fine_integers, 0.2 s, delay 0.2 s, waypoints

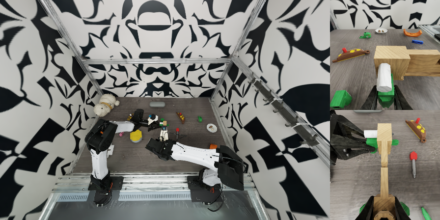R 233 -58 127, 70 -3 -71, -5 -100 0, 26. L 362 -26 92, -3 -96 -26, -100 3 1, 21. Camera -54 -57 801, 63 -1 -78, -1 -100 1
23347,-5784,12746,28867,-660,11900,2595,36198,-2638,9208,13803,-14131,10489,2143

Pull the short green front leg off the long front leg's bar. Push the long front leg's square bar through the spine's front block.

23431,-5775,12668,28882,-591,11900,4644,36309,-2441,9191,13776,-14132,10479,0
